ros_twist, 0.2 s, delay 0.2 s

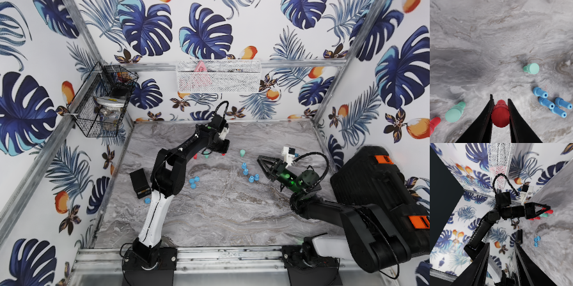R 301 -132 239, 63 76 14, 28 -6 -96, 40. L 477 6 83, 31 -33 -89, -43 -88 18, 25. Camera -130 45 881, 63 0 -77, -1 -100 -2

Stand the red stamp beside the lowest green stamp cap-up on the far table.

right_twist: {linear: {x: -0.003, y: 0.000, z: 0.001}, angular: {x: 0.00, y: 0.01, z: 0.02}}
right_gripper: {position: 0.040}
left_twist: {linear: {x: 0.004, y: -0.001, z: -0.033}, angular: {x: 0.00, y: -0.03, z: -0.04}}
left_gripper: {position: 0.019}
